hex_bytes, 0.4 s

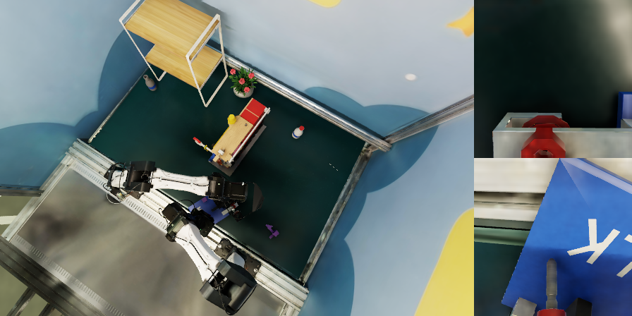R -110 949 -58, 34 93 11, -78 21 59, 14. L -29 992 13, 17 95 -26, -84 0 -55, 23. Camera 1007, 1 98 21, 100 -1 0

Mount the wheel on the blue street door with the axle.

801801800800800800FFF7C77DA7327FE7F27FEC1A
